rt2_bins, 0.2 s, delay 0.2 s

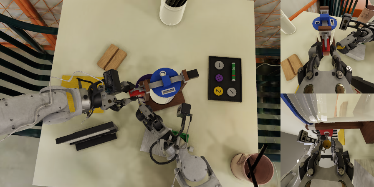R 355 -16 112, 74 67 3, 0 4 -100, 29. L 399 17 127, 29 -89 -35, -95 -31 1, 24. Camera 215 -20 915, 23 2 -97, 7 -100 0

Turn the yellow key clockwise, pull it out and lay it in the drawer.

0 123 127 128 128 128 128 255 128 128 128 128 128 128 255
